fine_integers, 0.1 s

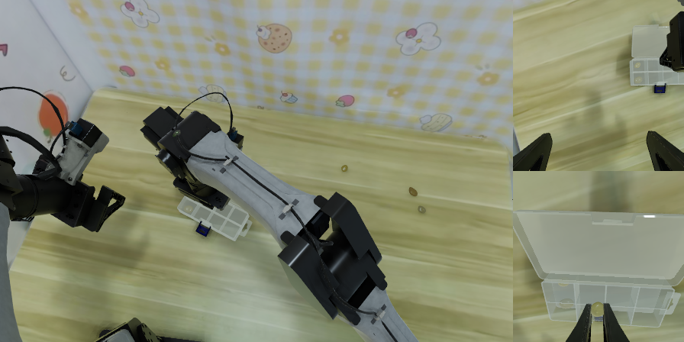R 295 159 50, 3 5 -100, -37 -93 -5, 13. L 250 329 169, 43 -19 -88, -39 -92 1, 91. Camera 61 10 723, 40 9 -91, 11 -99 -5
29541,15946,5019,-30371,5796,-280,1270,25041,32878,16907,28981,-5787,7159,9123

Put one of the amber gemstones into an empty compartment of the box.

30098,17091,5393,-30043,5851,-555,0,25046,32881,16913,28986,-5773,7135,9176
